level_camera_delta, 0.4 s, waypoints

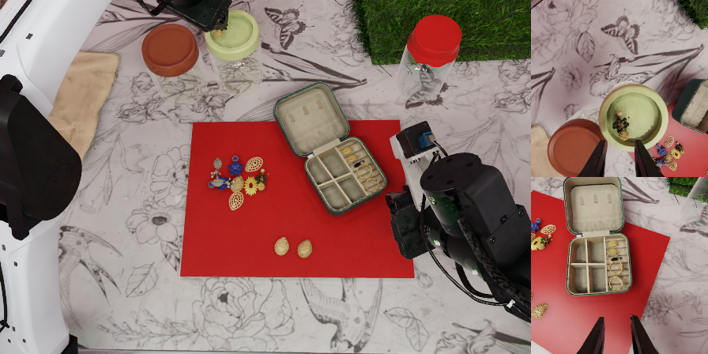R 141 631 233, -31 73 61, 91 5 40, 26. L -103 547 468, 18 94 27, 82 1 -58, 26. Camera 720, -5 92 39, 100 6 0

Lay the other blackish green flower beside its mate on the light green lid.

R500500500500500500501 L520485420508486500499
